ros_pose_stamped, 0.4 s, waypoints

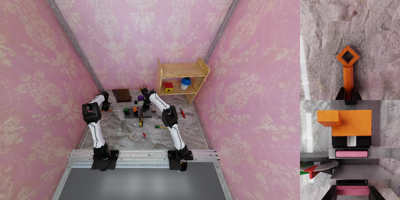R 397 10 110, -1 35 -94, 100 0 -1, 43. L 434 433 15, -1 25 -97, 100 1 0, 11. Camera -111 -54 898, 62 0 -79, 0 -100 0
right_pose: {position: {x: 0.3971, y: 0.0099, z: 0.1102}, orientation: {x: -0.695, y: -0.697, z: -0.123, w: 0.128}}
right_gripper: {position: 0.0431}
left_pose: {position: {x: 0.4340, y: 0.4332, z: 0.0146}, orientation: {x: -0.697, y: -0.705, z: -0.088, w: 0.091}}
left_gripper: {position: 0.0112}

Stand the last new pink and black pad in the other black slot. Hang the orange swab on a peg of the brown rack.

right_pose: {position: {x: 0.3974, y: 0.0093, z: 0.1075}, orientation: {x: -0.694, y: -0.698, z: -0.120, w: 0.129}}
right_gripper: {position: 0.0384}
left_pose: {position: {x: 0.4338, y: 0.4331, z: 0.0146}, orientation: {x: -0.697, y: -0.705, z: -0.087, w: 0.091}}
left_gripper: {position: 0.0024}
